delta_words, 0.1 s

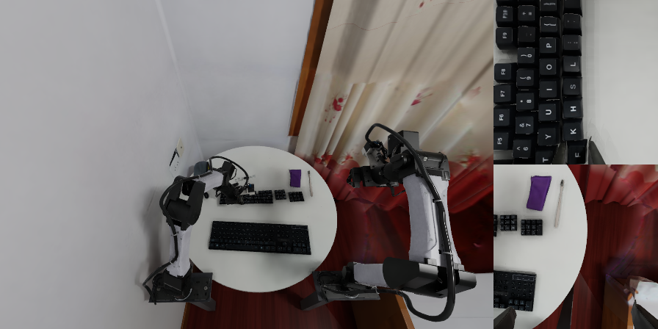R 396 564 405, -3 89 46, 100 1 4, 92. L -42 863 499, 49 87 -2, 1 -3 -100, 16. Camera 883, -1 76 65, 100 2 0

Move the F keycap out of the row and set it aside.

R right 0 L up 4 away 2 tipaway 1 close 4
